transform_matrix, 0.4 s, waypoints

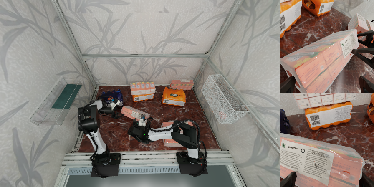R 266 48 97, 93 -2 -37, -6 -99 -11, 92. L 334 212 116, 12 -92 -36, -88 -27 38, 93. Camera -116 57 901, 64 0 -77, -1 -100 -1
right matrix: 0.366 -0.062 0.929 0.266 -0.121 -0.992 -0.018 0.048 0.923 -0.106 -0.370 0.097; gripper: 0.092
left matrix: 0.451 -0.884 0.121 0.334 -0.273 -0.266 -0.925 0.212 0.850 0.384 -0.361 0.116; gripper: 0.093

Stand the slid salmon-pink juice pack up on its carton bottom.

right matrix: 0.397 0.038 0.917 0.290 -0.242 -0.959 0.145 0.070 0.885 -0.279 -0.372 0.128; gripper: 0.091
left matrix: 0.461 -0.883 0.086 0.355 -0.157 -0.177 -0.972 0.175 0.873 0.434 -0.220 0.137
